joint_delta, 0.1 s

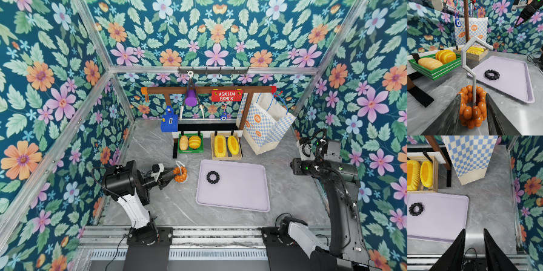R joints -13 55 69 -69 -9 -10, 232 -334 256, 56 1 -83, 0 -100 -1, 33. L joints 20 106 11 87 80 10, 269 226 103, 48 -87 -5, -87 -48 1, 40. Camera -127 72 901, 63 -1 -78, 0 -100 1

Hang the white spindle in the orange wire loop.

R500500500500500500499 L467514520499492494499
